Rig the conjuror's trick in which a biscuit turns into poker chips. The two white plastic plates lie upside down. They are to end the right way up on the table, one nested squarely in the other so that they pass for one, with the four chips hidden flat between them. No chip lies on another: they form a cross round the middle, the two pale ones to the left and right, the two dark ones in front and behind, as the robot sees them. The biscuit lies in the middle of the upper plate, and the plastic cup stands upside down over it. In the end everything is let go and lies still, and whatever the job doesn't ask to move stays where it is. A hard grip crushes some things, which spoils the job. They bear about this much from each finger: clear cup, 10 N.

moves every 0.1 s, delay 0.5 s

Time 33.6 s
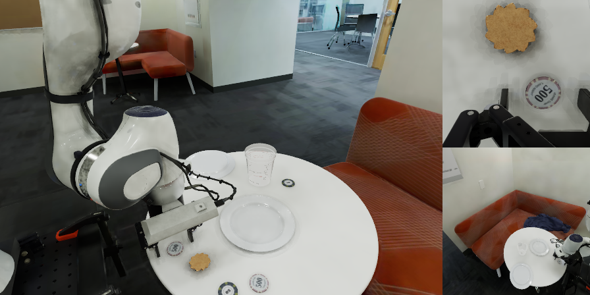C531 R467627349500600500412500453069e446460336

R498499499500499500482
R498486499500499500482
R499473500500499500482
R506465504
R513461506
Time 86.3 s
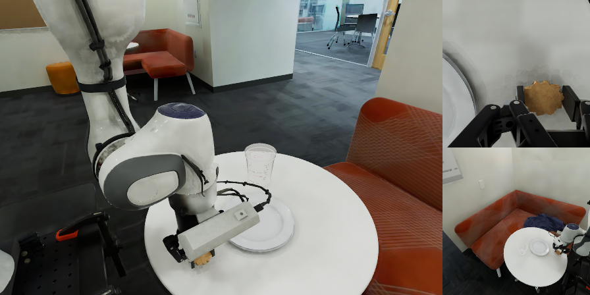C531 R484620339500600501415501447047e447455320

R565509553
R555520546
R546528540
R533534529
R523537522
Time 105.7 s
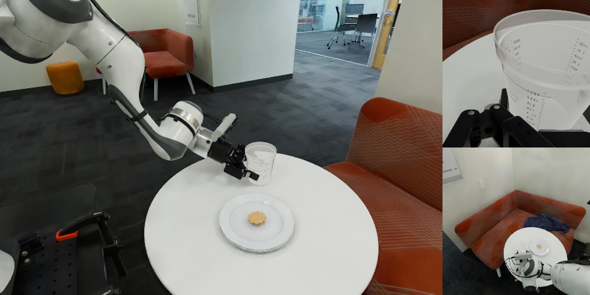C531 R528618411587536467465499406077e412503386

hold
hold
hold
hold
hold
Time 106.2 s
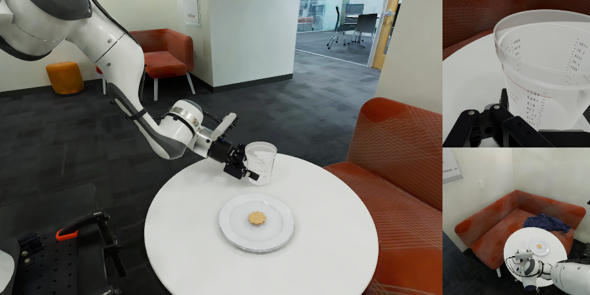C531 R528617410587536466464499407077e412502386

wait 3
R501505500
R501509500
R501509500500499500511
R501509501501499500511
R501508501501499500508
R501508502
R501508502
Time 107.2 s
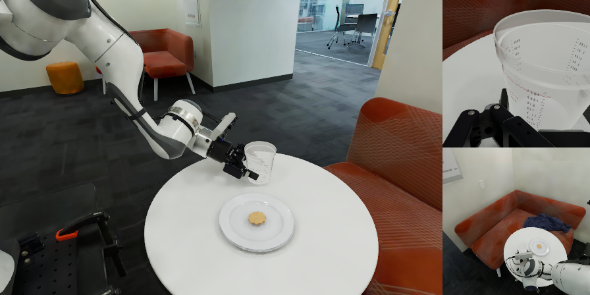C531 R527617410587536466465499406077e412502386

R501508502
R501507502
R501505503
R502503503
R502501504
R503500503
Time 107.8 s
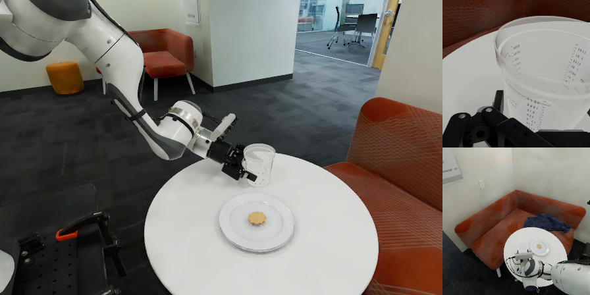C531 R527618409587536466465498406088e412503386

R502499502
R502499500
hold
hold
hold
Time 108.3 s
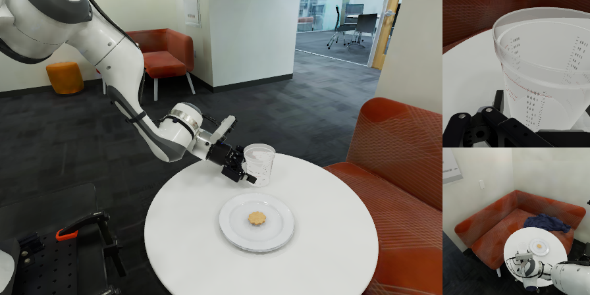C531 R527620410587536467465499406088e412504386

hold
hold
R500500500500500500489
R500500500500500500489
R500500500500500500492
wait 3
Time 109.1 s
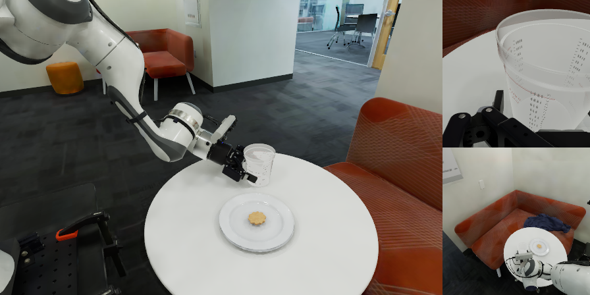C531 R528619410588536468466499406085e412504386

R500497500
R500494500
R500494500
R499494500
R499495500
R498495500
R498496500
R498496500
R498496500
R498496500
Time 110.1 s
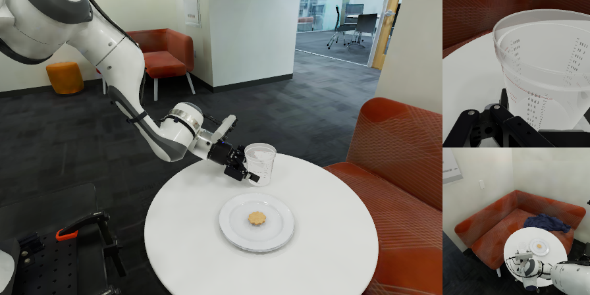C531 R528619410588536468466499406077e412504386

R498497499
R498498498
R497499497
R497500498
R498500499
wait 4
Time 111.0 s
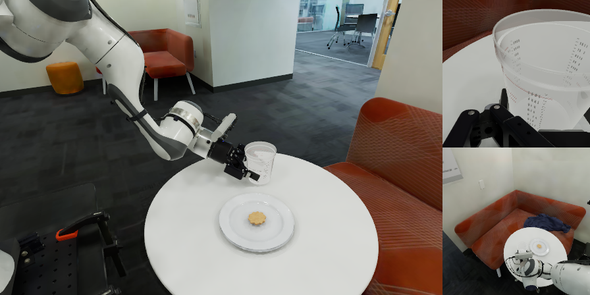C531 R528618410588536468465500406077e412503386

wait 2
R500493500
R500486500
R500472497501502499500
R500459495503503497500
R499457483510511490500
R497459473518517484500
R495466462525524478500
R494471456528528474500
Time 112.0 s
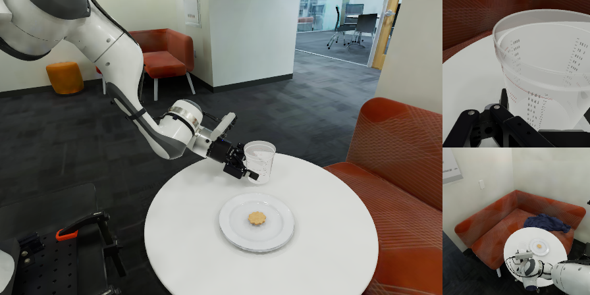C531 R528616410588536468465500406077e411500386

R494474454530530472500
R494474455532531471500
R495478458533528469500
R496481461533526468500
R496487464534522466500e493508503
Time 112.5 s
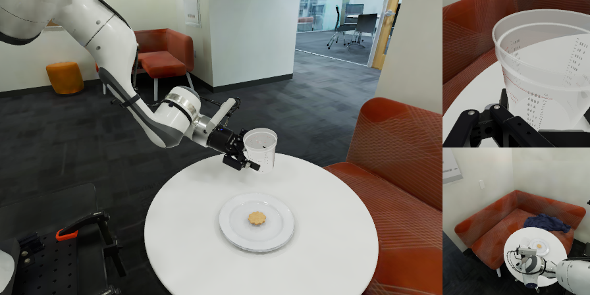C531 R528602402586529459451528417077e408494386

R496491467534519464500e491513505
R496495469533517462500
R497496471533517461500
R497497472533516460500
R498497474532515460500
